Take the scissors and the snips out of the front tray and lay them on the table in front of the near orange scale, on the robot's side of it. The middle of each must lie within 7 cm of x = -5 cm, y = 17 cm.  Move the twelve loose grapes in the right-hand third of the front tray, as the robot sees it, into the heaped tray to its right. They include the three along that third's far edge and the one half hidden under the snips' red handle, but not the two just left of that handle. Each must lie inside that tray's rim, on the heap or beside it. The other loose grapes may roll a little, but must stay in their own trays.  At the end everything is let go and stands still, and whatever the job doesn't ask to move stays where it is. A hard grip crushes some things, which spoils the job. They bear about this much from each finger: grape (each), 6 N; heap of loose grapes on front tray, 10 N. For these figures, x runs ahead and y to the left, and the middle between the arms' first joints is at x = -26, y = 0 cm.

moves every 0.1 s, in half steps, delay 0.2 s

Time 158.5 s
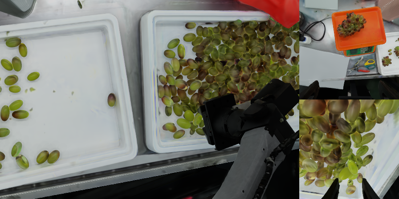C613 R629750230501600500528500404038 L420671219498588547600499506093

R488440499500502496500
R484418503502504492500
R468408507503506486500
R453402514505508482500
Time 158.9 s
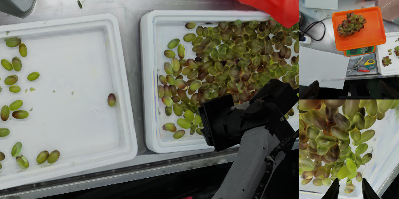C613 R628749229499600498529499404038 L420671219498588547600499506093

R427426519505508482500
R417456522505510482500
R415478522505512482500
R423482524507514480500
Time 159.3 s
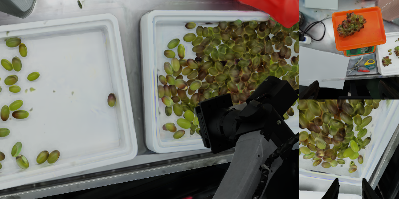C613 R617739230504600499528498404038 L420671219498588547600499506093

R429478529509516478500
R430474531511516476500
R430476531513516477500
R431480529513518477500
